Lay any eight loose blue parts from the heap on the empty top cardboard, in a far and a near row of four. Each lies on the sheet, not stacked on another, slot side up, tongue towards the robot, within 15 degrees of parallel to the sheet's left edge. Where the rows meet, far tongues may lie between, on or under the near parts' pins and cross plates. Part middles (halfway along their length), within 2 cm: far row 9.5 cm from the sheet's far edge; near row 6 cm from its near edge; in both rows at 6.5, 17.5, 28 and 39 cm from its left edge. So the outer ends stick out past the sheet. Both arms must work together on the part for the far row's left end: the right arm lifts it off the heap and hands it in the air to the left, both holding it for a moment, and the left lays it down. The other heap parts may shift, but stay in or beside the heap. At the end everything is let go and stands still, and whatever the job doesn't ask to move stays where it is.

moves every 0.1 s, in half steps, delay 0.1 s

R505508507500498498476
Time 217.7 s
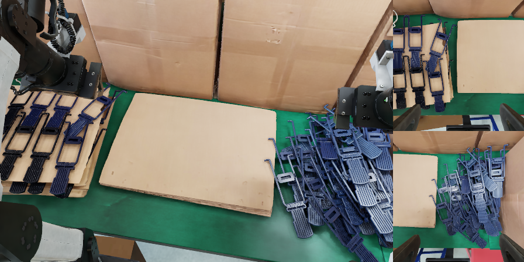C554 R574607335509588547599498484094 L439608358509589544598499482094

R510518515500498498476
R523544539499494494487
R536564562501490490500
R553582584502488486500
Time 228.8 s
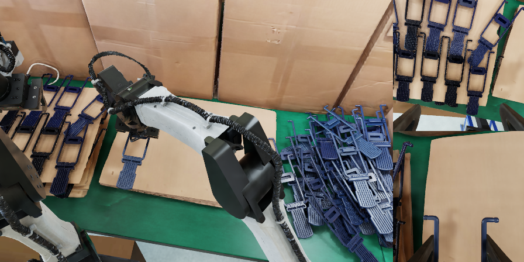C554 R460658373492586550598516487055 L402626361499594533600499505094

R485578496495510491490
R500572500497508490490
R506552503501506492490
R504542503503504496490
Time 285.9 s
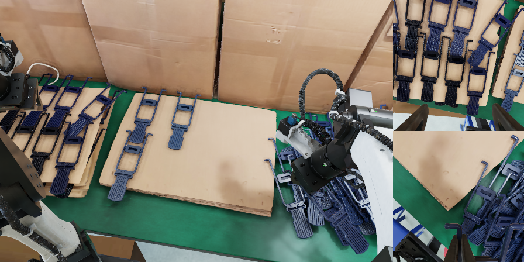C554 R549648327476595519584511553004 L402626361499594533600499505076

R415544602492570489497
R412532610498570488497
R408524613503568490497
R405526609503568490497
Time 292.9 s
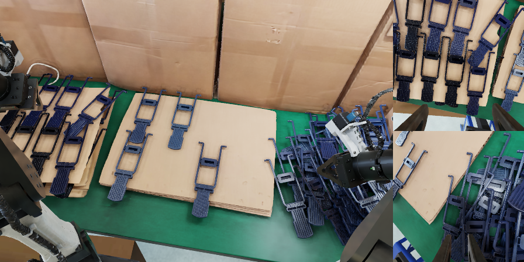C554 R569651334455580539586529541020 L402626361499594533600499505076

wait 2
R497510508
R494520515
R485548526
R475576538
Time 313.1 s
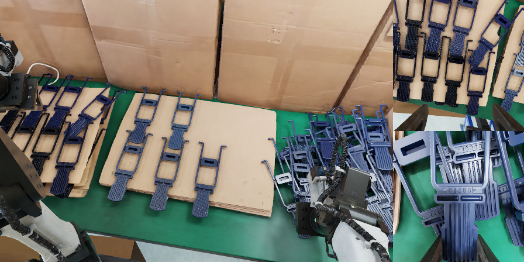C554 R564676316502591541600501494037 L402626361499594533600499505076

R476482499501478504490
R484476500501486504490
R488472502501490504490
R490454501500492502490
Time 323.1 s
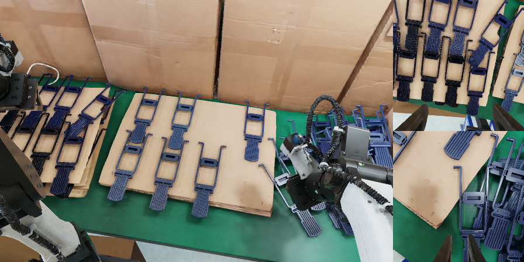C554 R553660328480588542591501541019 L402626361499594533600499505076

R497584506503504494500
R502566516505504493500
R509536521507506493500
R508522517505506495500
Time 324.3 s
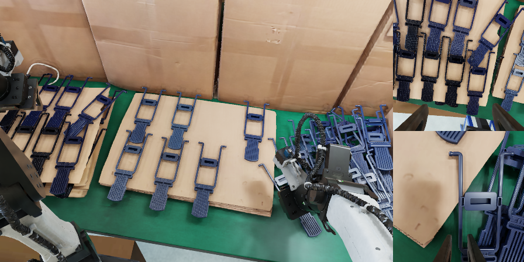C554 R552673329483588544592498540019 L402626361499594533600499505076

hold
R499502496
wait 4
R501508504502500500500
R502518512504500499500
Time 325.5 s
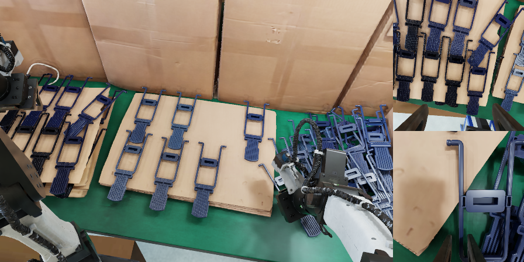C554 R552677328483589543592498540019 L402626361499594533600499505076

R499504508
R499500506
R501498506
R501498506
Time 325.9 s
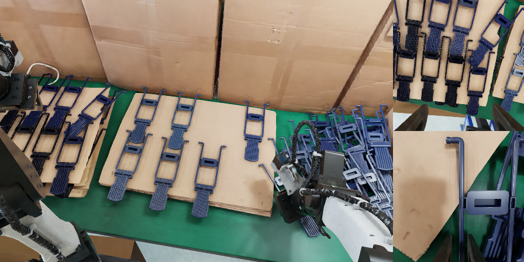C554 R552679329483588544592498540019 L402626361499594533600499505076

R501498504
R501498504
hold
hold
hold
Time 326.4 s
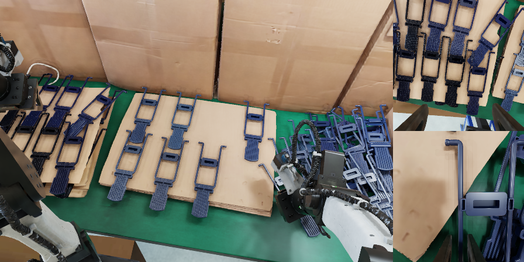C554 R552678329483588545592497540019 L402626361499594533600499505076

hold
hold
R500500500498500500481
R500500500498500500481
R500500500498500500495
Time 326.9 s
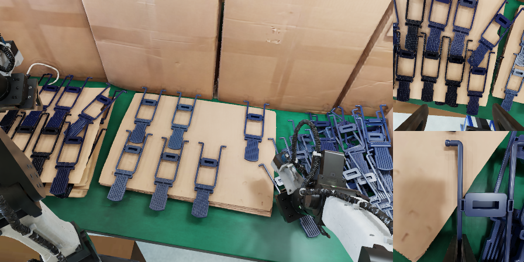C554 R552678329484588545592497539005 L402626361499594533600499505076

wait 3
R500492500
R500484500
R500460500
R500438502
R500414502
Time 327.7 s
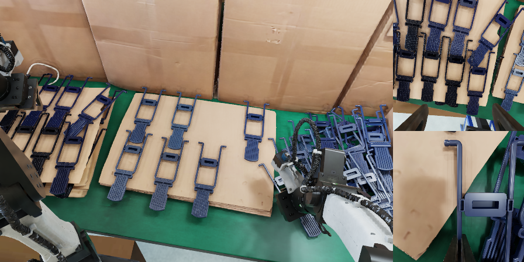C554 R552677329483589543592498539004 L402626361499594533600499505076

R497404496
R496422488
R495444480
R495472478494500501497
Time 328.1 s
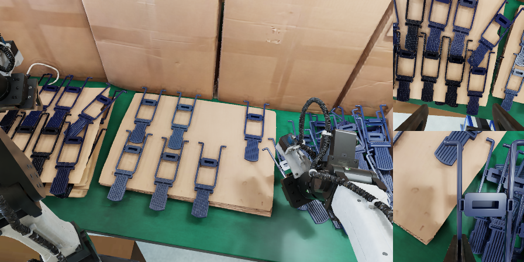C554 R553663332484587546592496540004 L402626361499594533600499505076

R495484480
R498486488
R501484494
R502484498
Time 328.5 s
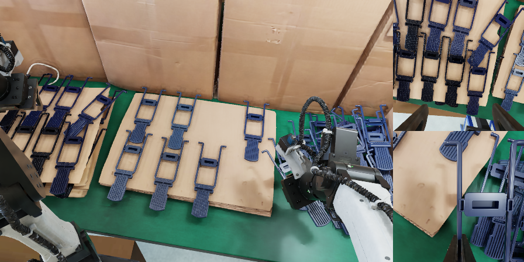C554 R552663330483589543592498540005 L402626361499594533600499505076

R502484498
R502484500
R502488502
R502494502
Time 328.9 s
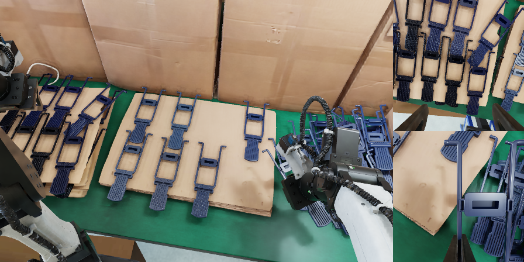C554 R552661329483588544592497540005 L402626361499594533600499505076

hold
hold
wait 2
R493500511498504500497
R486500520498506500497
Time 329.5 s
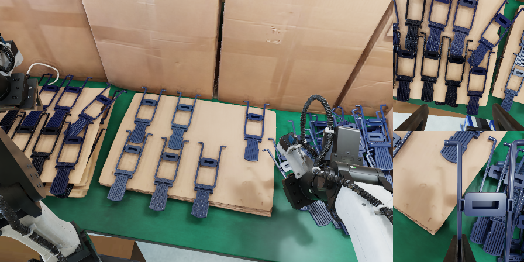C554 R552660329484588544592497540005 L402626361499594533600499505076

R464502547494516501497
R449506569492526503497
R434504599494536501497
R431500620498544500497
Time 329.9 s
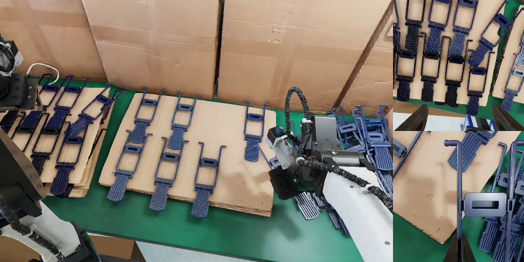C554 R545661335485591539593500537005 L402626361499594533600499505076

R428496630500548500497
R427498633500548500496
R428502628500550500496
R427506622498550500496
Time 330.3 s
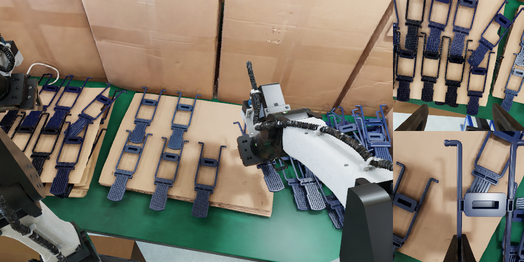C554 R530660354491593537598501521005 L402626361499594533600499505076

R426512615494550499496
R429516604488548498496
R432524594483546496496
R436532583481546496496
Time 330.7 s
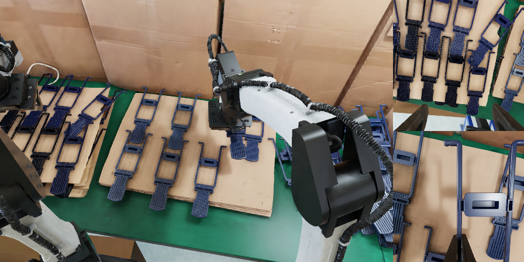C554 R515658377496592539600504501005 L402626361499594533600499505076

R459558556481538494496
R480582531481528492496
R503592504481518490496
R512588496485512490496
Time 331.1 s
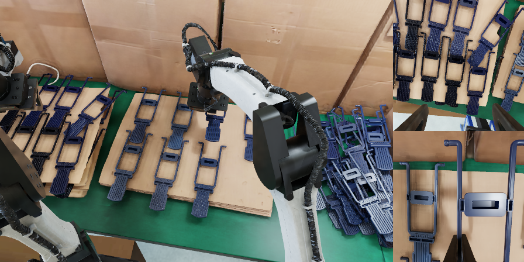C554 R506663389500594535599505485005 L402626361499594533600499505076

R511570494491506491496
R510556497495504493496
R510550497495504493496
R509550495495504493496
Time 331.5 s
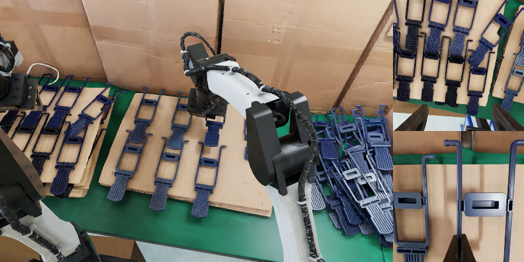C554 R506668389502595532598504482005 L402626361499594533600499505076

R509548495495502493496
R509548495495502493496
R509548495495502493496
R507548495495502493496
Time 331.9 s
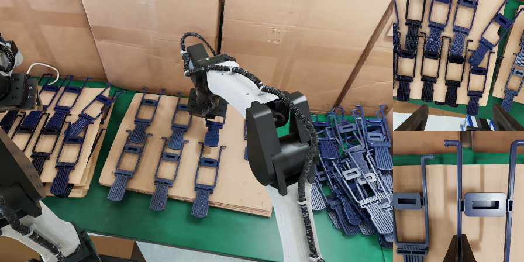C554 R506668389502595532598504482005 L402626361499594533600499505076

R507542495495502493496
R504526497
R500508500
R498496502
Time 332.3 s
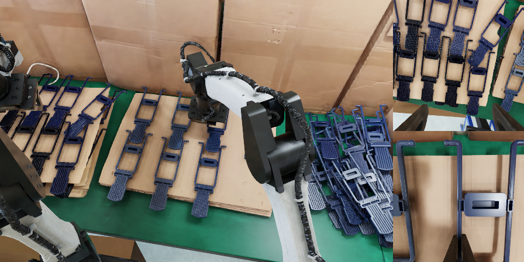C554 R508674388506596529598500480005 L402626361499594533600499505076

R496494501
R498496498
R498496498
R498496498
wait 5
R500496500500500502517
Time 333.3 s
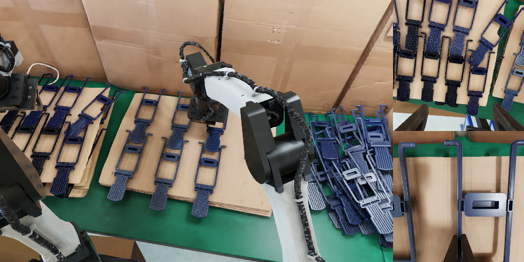C554 R508674389506595529598500480005 L402626361499594533600499505076

R500496500500500502517
R500496500500500502513
hold
hold
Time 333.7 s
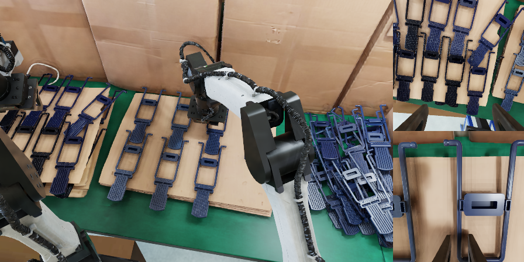C554 R508674389506595529598500480020 L402626361499594533600499505076

hold
R500486498
R499474494
R500446488
R502416482
R524396465502494502500
R546384454508490501500
R578396433508482499500
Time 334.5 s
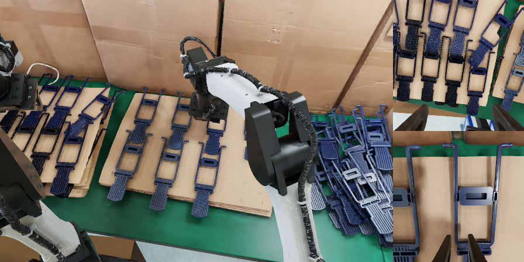C554 R509667386506595530598500481020 L402626361499594533600499505076

R601420422508478497500
R617454424506476497500
R614472433510474499500
R607484440514470500500
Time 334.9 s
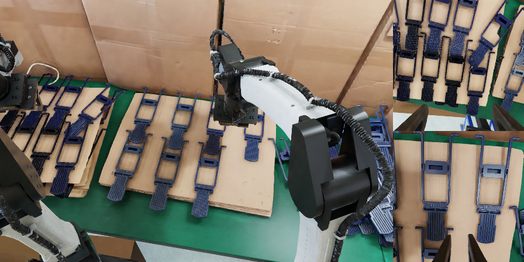C554 R526656371506595531599498487020 L402626361499594533600499505076

R599488443516468500500
R598492447518468500500
R596494449518466500500
R589496454518466502500
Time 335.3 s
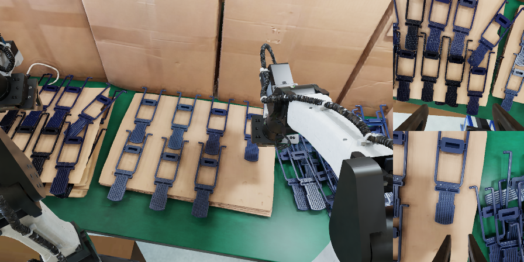C554 R545656357504594534600497495020 L402626361499594533600499505076

R579496459518466500500
R561496470518468500500
R546494478516470500500
R527492492514474500500
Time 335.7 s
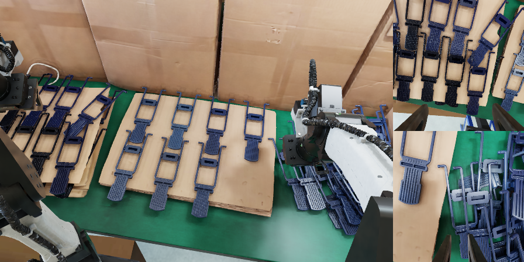C554 R560658347502593538600497503020 L402626361499594533600499505076

R516490500512478500500
R503488508512482502500
R497488508510486503500
R495488511510490503500
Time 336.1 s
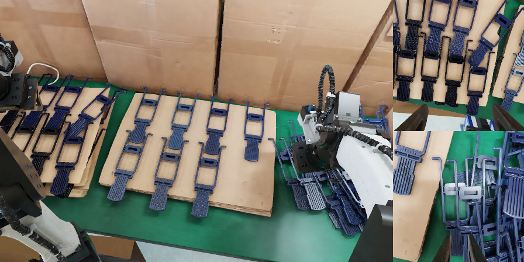C554 R564659345499592540599497509020 L402626361499594533600499505076

R497488510508492503500
R497490510508494503500
R497488510508494503500
R499490510508496501500
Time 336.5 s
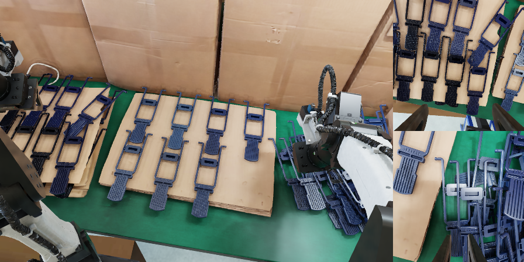C554 R563658345498591541599497512020 L402626361499594533600499505076

R499492506506496501500
R501498504
hold
hold
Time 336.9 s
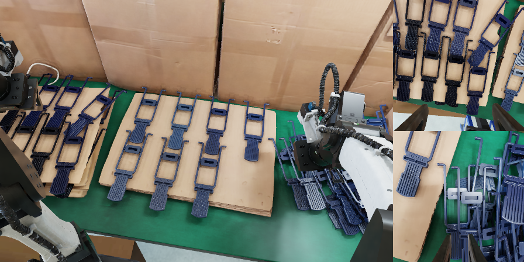C554 R563657346497590544599497514020 L402626361499594533600499505076

hold
hold
R498514500
R498526500498502498500
R496556503
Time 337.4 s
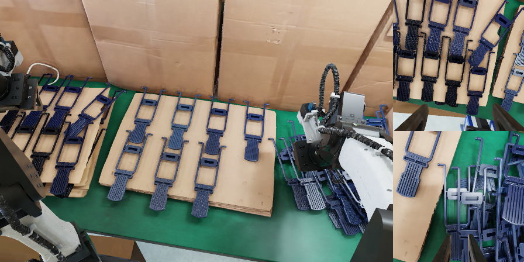C554 R563658346496590544599497514020 L402626361499594533600499505076

R497578506496502497500
R499576510
R502562516
R505528520503504496500
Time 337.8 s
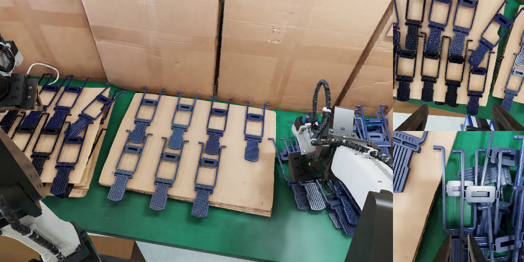C554 R563668345495591541599498514020 L402626361499594533600499505076

R504512516503504496500
R503508510
R503510504
R500512500496504497500
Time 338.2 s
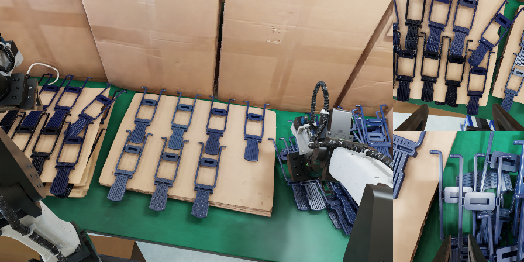C554 R563670347496590544599497514020 L402626361499594533600499505076

R500512498494504497500
R500512498494504499500
R502508498
R502502500
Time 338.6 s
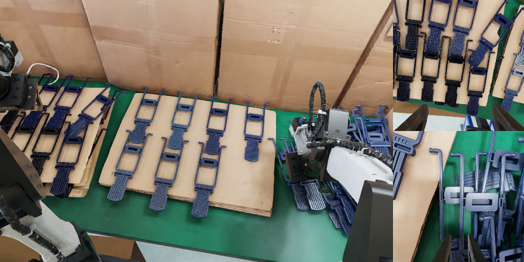C554 R563671347497590543599497514020 L402626361499594533600499505076

R502498500
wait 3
R503506506502498500500
R505516509504498499500
R505524509
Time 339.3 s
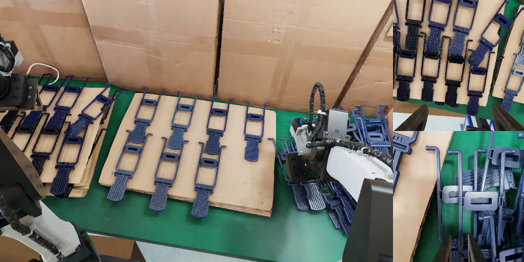C554 R563672347497591542599497512020 L402626361499594533600499505076

R505528507
R504524501502498498500
R504518499
R504508501
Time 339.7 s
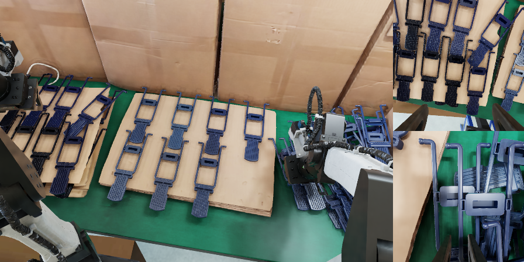C554 R563675348497591542599497512020 L402626361499594533600499505076

R504506499
R504506499
R504506497
R504506497
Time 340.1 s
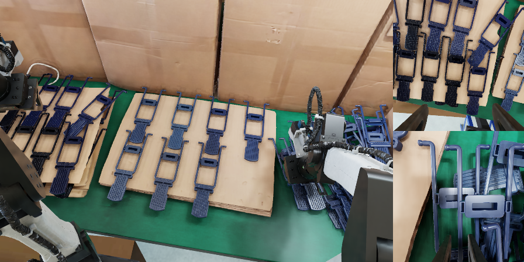C554 R563676348498590543599497512020 L402626361499594533600499505076

R504506497
R502504498
hold
hold
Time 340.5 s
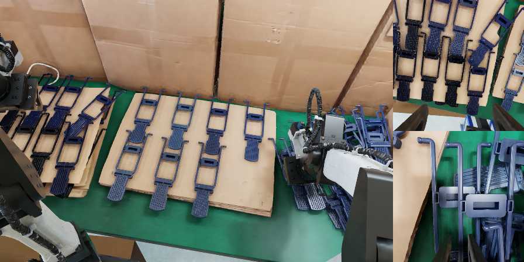C554 R563676348498590543599497513020 L402626361499594533600499505076

hold
hold
hold
hold
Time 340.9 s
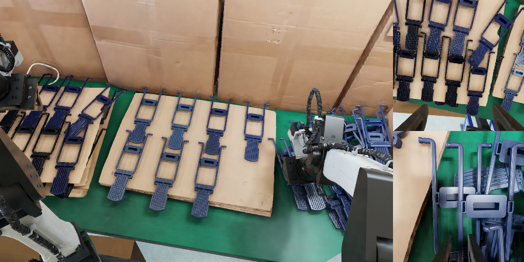C554 R563676348498590543599496514020 L402626361499594533600499505076

R500500498498502500480
R500500500498502500480
R500500500498502502494
R502500500
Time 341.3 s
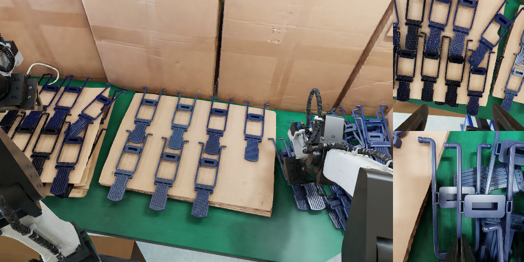C554 R563676348498590543599496514004 L402626361499594533600499505076

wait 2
R494498499
R488496498499500504497
R483494496499500506497
R479492497497502508497
R469490494498502512497
R461488493496500515497
